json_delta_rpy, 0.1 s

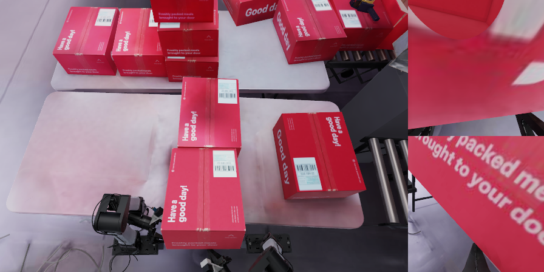R -18 -28 117, 83 51 -21, 55 -72 42, 0. L 54 145 83, -32 -93 -19, -82 17 54, 94. Camera -17 0 1248, 42 -1 -91, -1 -100 1

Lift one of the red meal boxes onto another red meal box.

{"right": {"position": {"x": -0.5, "y": -0.5, "z": -2.9}, "rotation": {"roll": 0.2, "pitch": 1.1, "yaw": -0.1}}, "left": {"position": {"x": 0.1, "y": 0.1, "z": -0.3}, "rotation": {"roll": 0.2, "pitch": -0.3, "yaw": -0.3}, "grip": 1.00}}
